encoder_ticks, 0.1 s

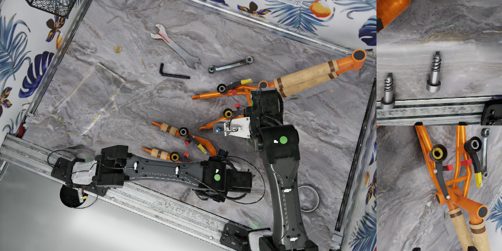R joints 28 89 104 -80 5 -88, 309 -156 275, 39 12 -91, 82 40 41, 40. L joints -74 125 113 -76 6 -74, 105 -116 98, -10 -6 -99, 0 -100 6, 30. Camera 15 -73 1181, 23 8 -97, 35 -94 0
2369,3065,3227,1141,2106,1044,40,1210,3474,3335,1186,2119,1208,30

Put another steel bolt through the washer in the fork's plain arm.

2370,3062,3227,1152,2109,1047,40,1200,3505,3350,1173,2082,1216,30
